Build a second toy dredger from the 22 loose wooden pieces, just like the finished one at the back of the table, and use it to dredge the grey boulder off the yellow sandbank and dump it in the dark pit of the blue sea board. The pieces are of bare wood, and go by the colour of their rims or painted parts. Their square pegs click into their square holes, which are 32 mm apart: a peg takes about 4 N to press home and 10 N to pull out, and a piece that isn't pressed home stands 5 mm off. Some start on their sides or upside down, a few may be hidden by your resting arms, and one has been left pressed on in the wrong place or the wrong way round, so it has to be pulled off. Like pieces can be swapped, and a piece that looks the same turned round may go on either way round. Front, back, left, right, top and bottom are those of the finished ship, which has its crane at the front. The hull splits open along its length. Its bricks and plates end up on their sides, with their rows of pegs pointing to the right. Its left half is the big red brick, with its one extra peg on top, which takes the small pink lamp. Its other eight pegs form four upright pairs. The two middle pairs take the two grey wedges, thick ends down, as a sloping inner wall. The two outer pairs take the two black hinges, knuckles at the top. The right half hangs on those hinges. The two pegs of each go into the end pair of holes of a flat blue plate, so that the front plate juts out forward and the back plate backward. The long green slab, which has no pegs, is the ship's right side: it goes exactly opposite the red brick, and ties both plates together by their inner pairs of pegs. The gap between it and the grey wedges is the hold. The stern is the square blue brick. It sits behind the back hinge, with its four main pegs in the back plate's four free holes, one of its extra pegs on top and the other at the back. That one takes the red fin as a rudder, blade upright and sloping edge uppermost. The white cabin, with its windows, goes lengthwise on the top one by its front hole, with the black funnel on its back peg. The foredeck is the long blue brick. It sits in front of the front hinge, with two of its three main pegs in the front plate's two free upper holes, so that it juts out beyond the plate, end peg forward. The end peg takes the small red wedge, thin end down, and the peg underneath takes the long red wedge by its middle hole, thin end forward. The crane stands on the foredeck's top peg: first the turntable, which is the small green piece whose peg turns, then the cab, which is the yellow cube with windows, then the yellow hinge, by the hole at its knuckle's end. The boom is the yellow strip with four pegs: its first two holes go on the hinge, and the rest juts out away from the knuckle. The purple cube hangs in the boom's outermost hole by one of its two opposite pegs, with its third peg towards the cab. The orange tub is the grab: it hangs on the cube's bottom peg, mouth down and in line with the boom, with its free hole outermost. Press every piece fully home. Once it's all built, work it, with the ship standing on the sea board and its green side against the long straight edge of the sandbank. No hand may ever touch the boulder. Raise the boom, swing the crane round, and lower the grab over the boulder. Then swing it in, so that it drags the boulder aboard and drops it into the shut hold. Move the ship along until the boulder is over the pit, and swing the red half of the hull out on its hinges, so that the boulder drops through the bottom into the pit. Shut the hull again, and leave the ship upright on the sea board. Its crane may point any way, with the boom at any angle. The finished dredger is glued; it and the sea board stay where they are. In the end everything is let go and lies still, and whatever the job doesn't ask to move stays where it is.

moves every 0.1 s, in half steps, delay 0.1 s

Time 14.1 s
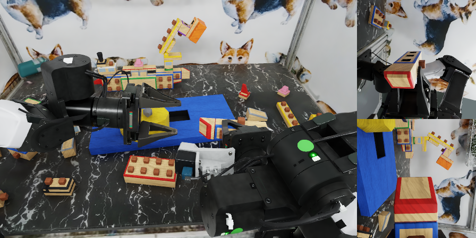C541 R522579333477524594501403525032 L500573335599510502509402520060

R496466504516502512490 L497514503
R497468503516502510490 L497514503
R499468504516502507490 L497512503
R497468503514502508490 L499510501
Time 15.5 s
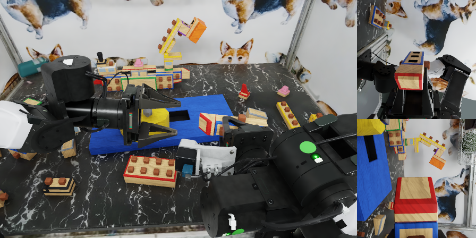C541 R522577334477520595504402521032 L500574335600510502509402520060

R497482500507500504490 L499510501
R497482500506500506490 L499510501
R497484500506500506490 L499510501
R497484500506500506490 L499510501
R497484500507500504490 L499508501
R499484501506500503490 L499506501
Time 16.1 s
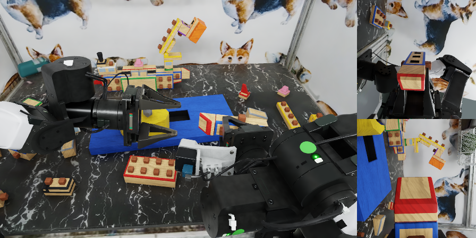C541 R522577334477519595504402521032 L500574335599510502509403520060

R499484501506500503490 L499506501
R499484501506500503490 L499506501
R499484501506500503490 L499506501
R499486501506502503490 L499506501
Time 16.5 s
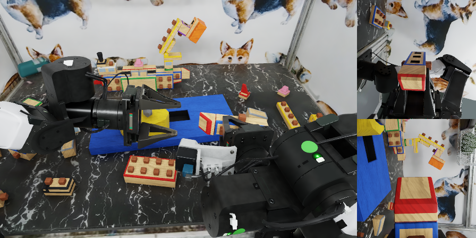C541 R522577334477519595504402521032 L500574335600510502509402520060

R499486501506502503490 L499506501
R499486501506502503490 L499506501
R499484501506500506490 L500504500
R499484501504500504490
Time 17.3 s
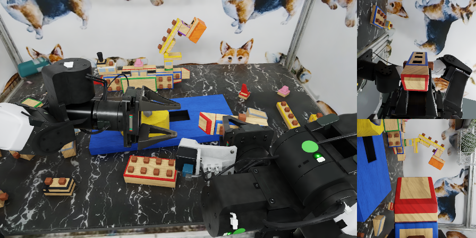C541 R522576334477519595505402521032 L501576335600509502509403521060

R499486501507502501490 L551510505500496489500
R499488501506502503490 L551502508503492486500
R499484501506500503490 L537486511505490486500
R499484501506500503490 L530474515507490487500
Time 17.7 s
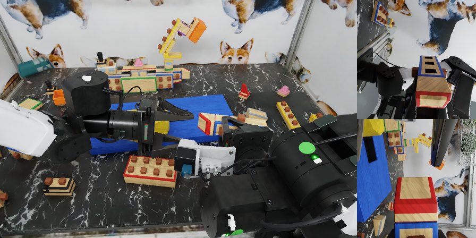C541 R521577334477519595504402521032 L508581334600508501507403523060

R499484501506500503490 L529470516505492489500
R499486501506502503490 L530472515506494491500
R499486501506502503490 L530474515504494493500
R499486501506502503490 L526476514506494494500
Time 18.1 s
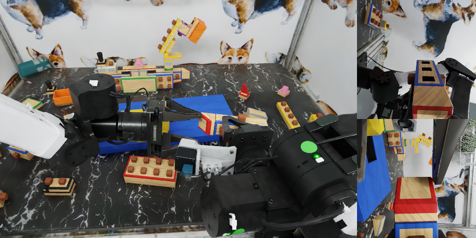C541 R521577334477519595504402521032 L512579334600505502504403522060

R499484501506500503490 L524480512504496496500
R499482501506500503490 L524482512504496496500
R499482501506500503490 L521482512504496496500
R499484501506500503490 L517482511504496496500
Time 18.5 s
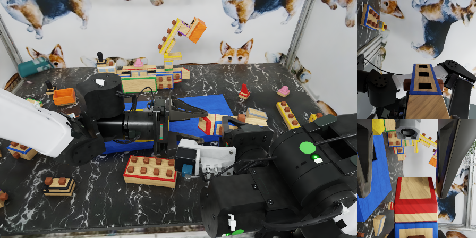C541 R522577334477519595504402521032 L514579335600505502504402522060

R499484501506500503490 L516482510504496496500
R499484501506500503490 L513480510504496496500
R499486501506502503490 L510482510504496496500
R499486501506502503490 L507482510504496496500
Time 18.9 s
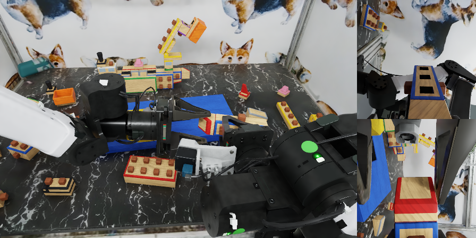C541 R521577334477519595504402521032 L515579335600504503504402522060

R499486501506502503490 L507482510504496496500
R499484501504500504490 L507482510503496497500
R500484503506500503490 L507484510
R499484501506500503490 L509484508
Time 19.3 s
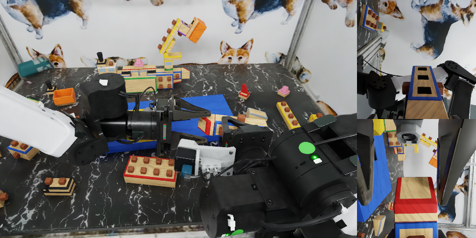C541 R522577334477519595504402521032 L515579335600504503504402522060

R499486501506502503490 L509484508
R499488501506502503490 L509484508
R499486501506502503490 L507484510
R501484501506500503490 L507484510
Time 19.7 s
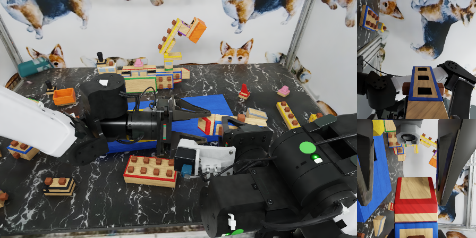C541 R521577334477519595505402521032 L515579335600504503503402521060

R501484501506500503490 L506486508
R500484503506500503490 L506490506
R499486501506500503490 L504492504
R499486501507502501490 L504492504
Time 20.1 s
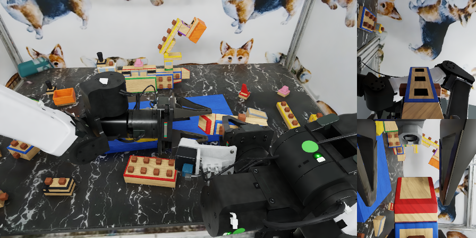C541 R521576334476519595505402521032 L516578335600503504503402521060

R499488501506502500490 L504492504
R499488501507502501490 L504492504
R501484501506500503490 L504492504
R501484501504500504490 L504492504
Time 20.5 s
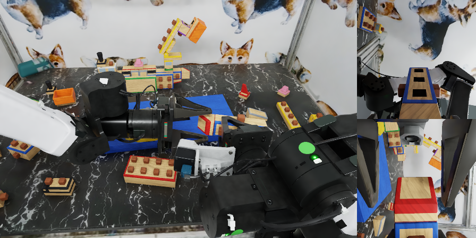C541 R521577334477519595505402521032 L516578335600503504503402521060

R501484501506500503490 L503492506
R499486501506500503490 L503494506
R499486501506500500490 L501496504
R499486501506502500490
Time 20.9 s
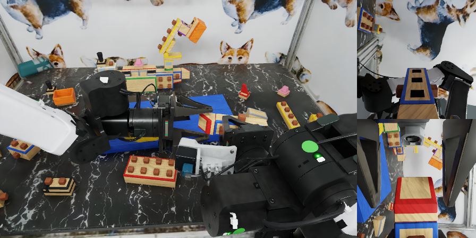C541 R522576334477519595505402521032 L516577336600503504502402520060

R499488501507502501490
R499486501506502503490
R499484501504500504490
R501490501 L501500501500500500460
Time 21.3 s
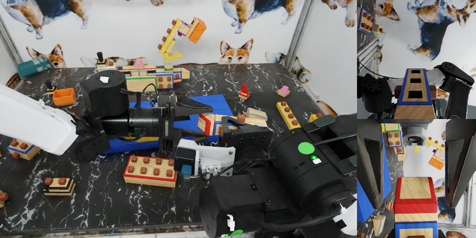C541 R521577334477519595504402521032 L516577336600503504502402520060

R500496500501500501490 L500500500500500500460
R500504500500500497490 L500500500500500500460
R500504500 L500502500500500500469
L500502500500500500469
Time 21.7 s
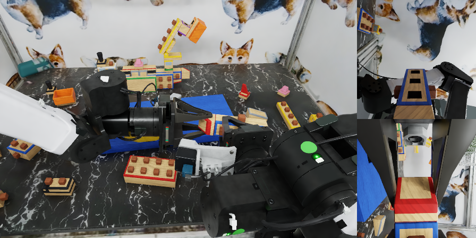C541 R522577334477519595504402521032 L516577336600503504502402520031

L500500500500500500469
hold
hold
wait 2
R509502503501500493490 L493502507500496500490
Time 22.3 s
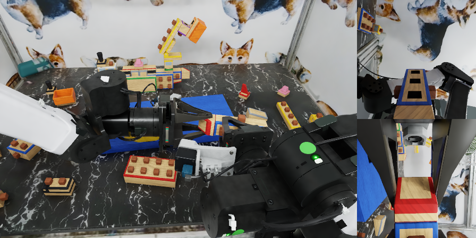C541 R522577334477520595504402521032 L516577336600503504502402521031

R517502505503502489490 L489506514500494500490
R521502507504502487490 L485508519499492501490
R526502508505502486490 L482510519499490501490
R531502508505502483490 L479512522497488503490
R536502509505502480490 L475514526497486503490
R540502511507504479490 L471514530497484503490
R544504512507504476490 L467516535497482503490
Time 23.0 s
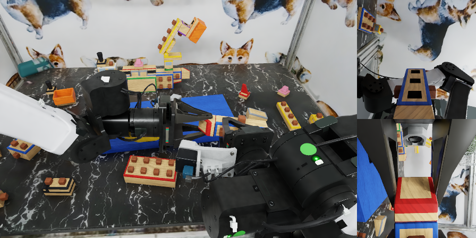C541 R522577333477519595505402521032 L516578336600504504503402521031

R548504513507504473490 L463518539496482504490
R551504513507504470490 L461518543497480506490
R530496509504504484490 L475506526499486501490
R519496507503504491490 L485502505
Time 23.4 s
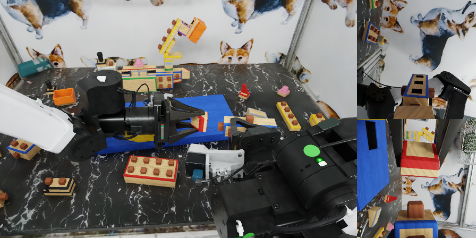C541 R527579335479520596494402519032 L513580342599506512503403523031

R513496504 L487502499
R510496504 L489500497
R509496503 L489498497
R507494504 L489498497
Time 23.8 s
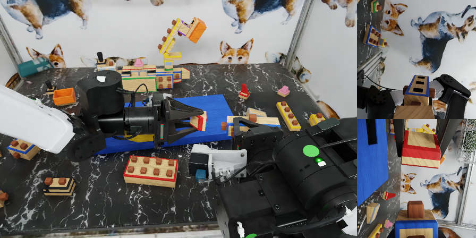C541 R528579335480520596492402518032 L512580342599506513503403523031

R507494504 L489498497
R506494503 L489498497
R506494503 L489498497
R506494503 L490498499
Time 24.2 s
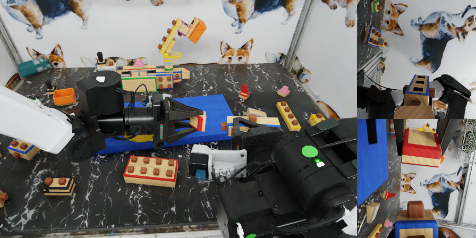C541 R528579335481520596492402518032 L512580341599506513503403523031

R506494503 L494498500
R506494503 L497498500
R506494503
R506494503
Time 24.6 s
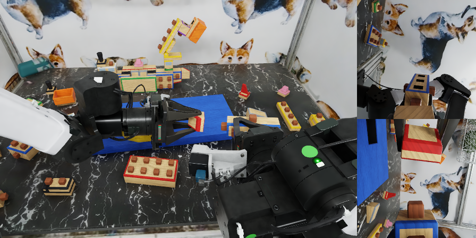C541 R528579335481520596492402518032 L511580341599506513503403523031

R506494503
R503494503
R501496501
R501496501 L499496501
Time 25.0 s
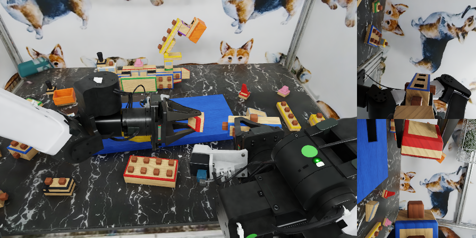C541 R529579335481520596491402518032 L511580341599506514503403523031

R501496501
R500496500
R500494500
R499494501
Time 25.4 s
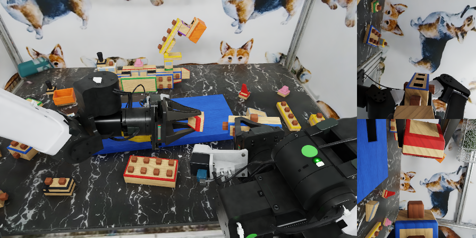C541 R529579335482519596491402518032 L511580341599506514503403523031

R499496501
R499496501
R497496500
R497496500
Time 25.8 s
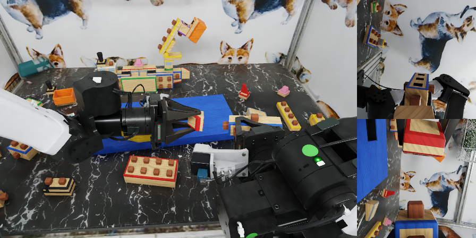C541 R529579335482520596491402518032 L511580342599506514502403523031

R497496500
R497496500
R499466504493506507490 L494490500513500504490
R499438507488510513490 L487478502527500507490
R499430507488510513490 L486478500528500508490
R509448511480514514490 L483488500537502511490
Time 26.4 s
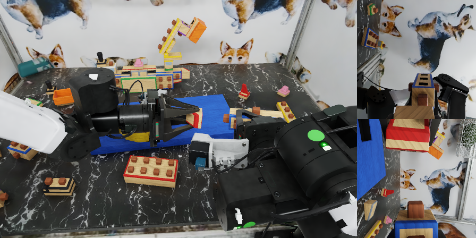C541 R528570336484521597500402521032 L509576342599504515502401514031

R521472515473520513490 L483506500543502516490
R526484517466524518490 L480518500548502519490
R526490514462522522490 L480520495553504520490
R523502511461522526490 L479526490554504522490
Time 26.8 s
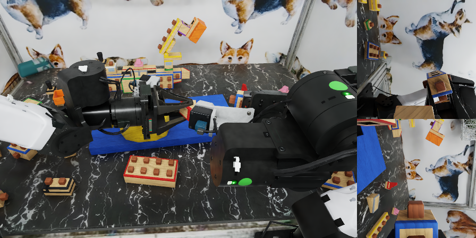C541 R532566340495531595512406532032 L506574343598505518506400493031

R520508508459520528490 L480528489554506522490
R510510507458518529490 L481528490554506522490
R503510506458514532490 L483530492556506520490
R494510506457510536490 L486530492556506520490
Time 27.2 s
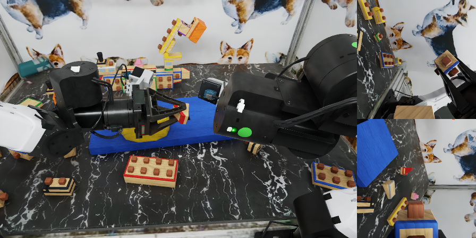C541 R538566342505548588529415544032 L502576343598508519514407467031

R486510503457508539490 L486532492557508522490
R475506506455500540490 L487528493557508522490
R465506508455494540490 L489528492558508520490
R454506511454484539490 L490532490556508520490
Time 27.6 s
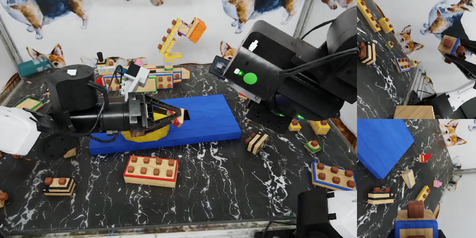C541 R541568345506565575547431556032 L500578343597510520520420443031

R442504514454472536490 L491534492556508520490
R434504514457460533490 L494532494557508519490
R427506515459450528490 L497530494558508520490
R425510511464442526490 L503532497560508519490
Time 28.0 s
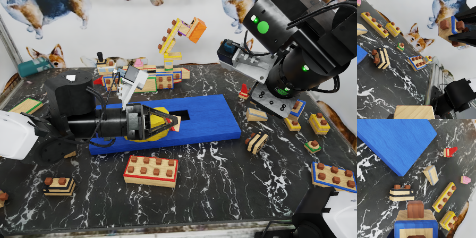C541 R541571347496582558552452571032 L498582342597513521524439425031

R428508508468438525490 L508534500560508519490
R431508505472438526490 L518544501558508520490
R435502504475436526490 L527550501558508520490
R441502501476440527490 L547556501550506518490
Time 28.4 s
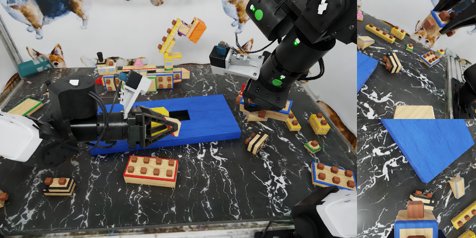C541 R536576350481592535536473589032 L500587343597516521525466409031

R446502498479444527490 L565558499543506513490
R452500492483450526490 L571552502536504509490
R452502490484450529490 L551522508530502504490
R453504491481450531490 L530494512523498500490
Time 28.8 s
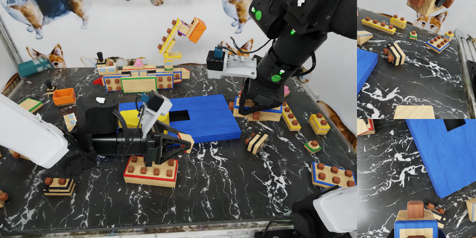C541 R534580350472594521522485596032 L508597341596520519524478405031

R455510492477448536490 L516482510517498497490
R453510491475448540490 L513488507511500497490
R452512490478450546490 L510494504507502498490
R452512487478452551490 L511496503506502500490
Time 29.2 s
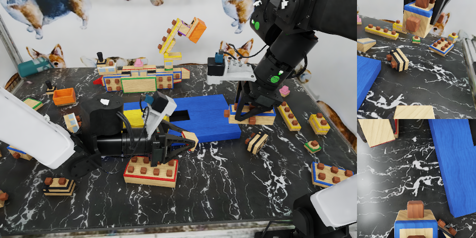C541 R532585350461592500505502600032 L508595342596517522525483405031

R452520484480456556490 L511500500
R454532481478458557490 L513500498
R460522478484470546490 L511500500
R464518479489478540490 L511500500
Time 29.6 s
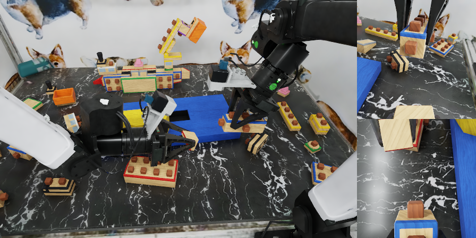C541 R529593349448584482487513598032 L508595342596517522525483405031

R467512482495486534490 L511500500
R470518485495490531490 L511500500
R473518491496494527490 L510500501
R474514495498494526490 L510500501
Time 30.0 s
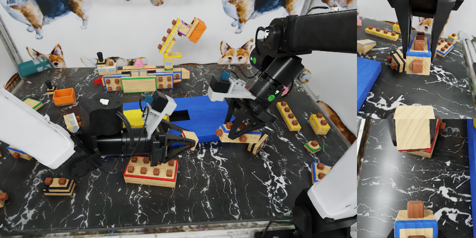C541 R528597346444580476480515597032 L508595342596517522525483405031

R474508498498496526490 L511500500
R476506499496498524490 L511500500
R476506496496498524490 L511500500
R477506495498498523490 L511500500
